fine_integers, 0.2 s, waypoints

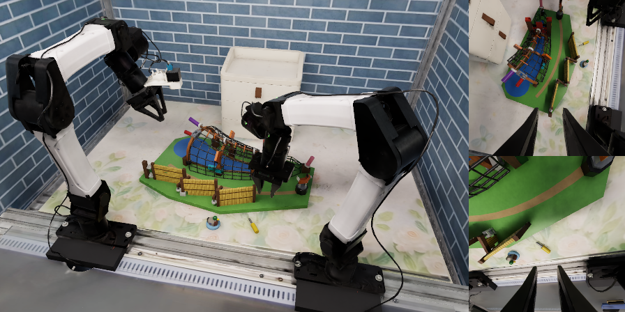R 149 -116 112, -3 8 -100, -23 -97 -7, 29. L 251 196 249, 7 -49 -87, -99 -16 1, 37. Camera -467 -153 704, 77 15 -62, 20 -98 0
14907,-11629,11230,-30428,3507,552,2904,25145,19603,24937,20908,-17835,5482,3670

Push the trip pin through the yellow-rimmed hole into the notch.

12888,-10935,10718,-30293,-1467,-3795,2940,25137,19599,24942,20908,-17828,5481,3700
